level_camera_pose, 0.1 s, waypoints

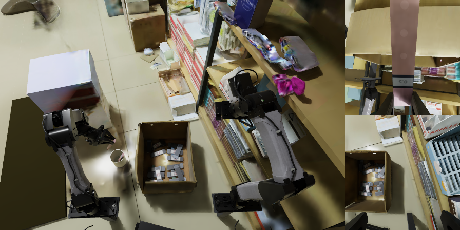R 234 669 452, -2 88 48, 100 0 4, 92. L -307 996 481, 78 61 -9, 8 4 100, 22. Camera 837, 1 84 55, 100 -1 0
R558667363498588548600500504092 L423749370578561491508504600022

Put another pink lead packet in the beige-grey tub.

R559667363 L426761373586550502497501600010
